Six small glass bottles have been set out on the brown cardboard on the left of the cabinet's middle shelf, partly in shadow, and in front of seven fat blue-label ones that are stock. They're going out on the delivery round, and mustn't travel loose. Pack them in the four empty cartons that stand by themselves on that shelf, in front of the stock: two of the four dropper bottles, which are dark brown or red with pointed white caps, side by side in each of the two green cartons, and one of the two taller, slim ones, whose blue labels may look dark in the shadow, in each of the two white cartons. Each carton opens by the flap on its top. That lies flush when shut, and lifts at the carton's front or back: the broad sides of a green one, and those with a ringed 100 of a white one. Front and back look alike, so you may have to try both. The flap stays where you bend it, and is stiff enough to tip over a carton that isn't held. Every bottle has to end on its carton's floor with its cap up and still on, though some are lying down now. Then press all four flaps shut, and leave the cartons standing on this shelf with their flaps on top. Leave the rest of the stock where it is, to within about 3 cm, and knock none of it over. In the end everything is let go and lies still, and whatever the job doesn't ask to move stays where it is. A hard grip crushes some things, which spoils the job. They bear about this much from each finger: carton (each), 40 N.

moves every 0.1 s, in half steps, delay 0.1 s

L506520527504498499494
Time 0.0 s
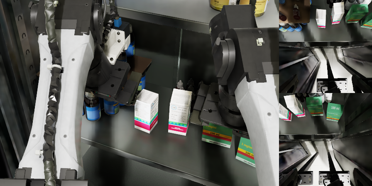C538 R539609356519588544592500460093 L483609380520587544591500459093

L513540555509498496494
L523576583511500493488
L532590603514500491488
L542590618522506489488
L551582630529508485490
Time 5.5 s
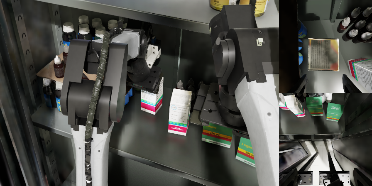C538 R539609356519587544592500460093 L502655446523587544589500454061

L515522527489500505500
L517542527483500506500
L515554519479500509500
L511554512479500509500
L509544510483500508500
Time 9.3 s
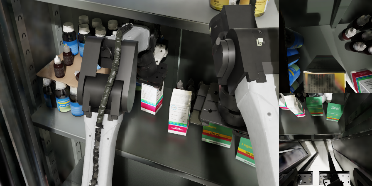C538 R539609356519587544592500460093 L506660455520591537588500452048

L508488439502556500494
L504488429500566500494
L501488424498568499504
L501488426496568499500
L501490424496568499500
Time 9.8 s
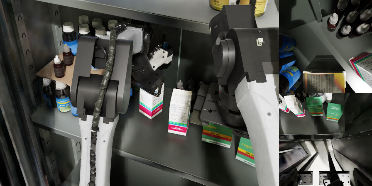C538 R539609356519587544592501460093 L505660448529590532570503428048

L502490428496568499500
L502490430493568497500
L503490434493566497500
L504490436491566498500
L511490448493568496500
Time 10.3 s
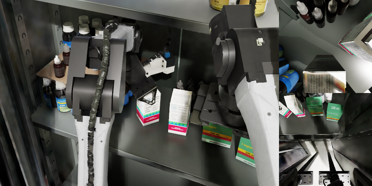C538 R539609356519587544592501460093 L502660440536591518538503408048

L515490458494568493500
L518490463496564493500
L518490461496560493500
L519496467496550493500
L519500475494542491500
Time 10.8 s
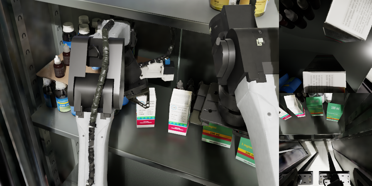C538 R539609356519587544592501460093 L501660437538592504504503400048

L521500477494530491500
L519500477492520492500
L519500475492512494500
L519500477492508494500
L519500477490506494500
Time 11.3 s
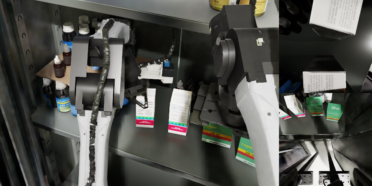C538 R539609356519587544592501460093 L501660437539592500491504400048

L519500477490506494500
L519500477490504494500
L516500480492504494500
L515500486495502495500
L515500492
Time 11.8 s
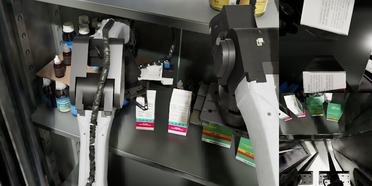C538 R539609356519587544592501460093 L501660435540592497490501401048

L512498499
L512498499
L512498499
L510498500
L510498500
L510498500
L510498500
L508498500
L501498504
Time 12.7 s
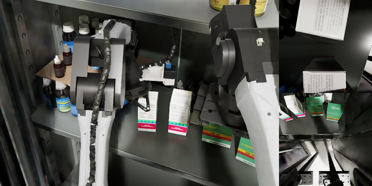C538 R539609356519587544592501460093 L503660434541591495488500401048

L497498505
L495498505
L495498505
L495498505
L497498505
L497498505
L497498505
L497498505
L497498505502498500535
L497498505502498500535
L497496507502500500521
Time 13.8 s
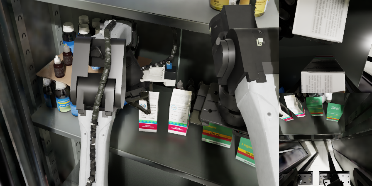C538 R539609356519587545592501460093 L503661433542591494489499401071

L498492511
L498490511
L498492511
L498494509
hold
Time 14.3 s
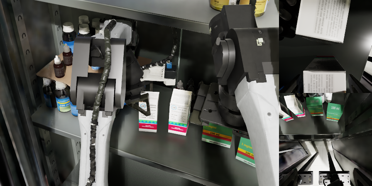C538 R539609356519587545592501460093 L503660434542591495489500401082

L516506498502504518500
L532512495504506534500
L549512491506510546500
L555510491507512550500
L546508494507508550500
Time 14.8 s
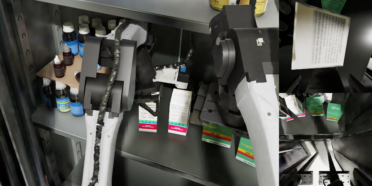C538 R539609356519587545592501460093 L511660433531595496482501402082

L534508494506506552500
L538506495507506548500
L545502498508508543500
L524502497505504532500
L499502496503500522500
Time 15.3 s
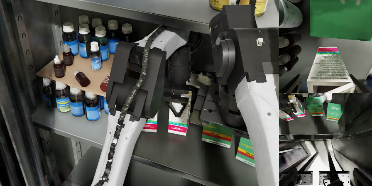C538 R539609356519587545592501460093 L527661433508600500471502404082

L474502496500496516500
L468500503501494512500
L474500504502494510500
L477500505502494510500
L482500504502496508500
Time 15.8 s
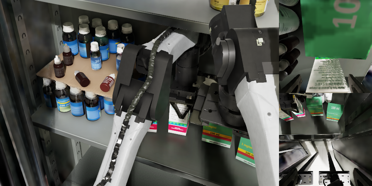C538 R539609356519587545592501460093 L527661432503600499470500405082

L488500501
L494500501
hold
hold
hold
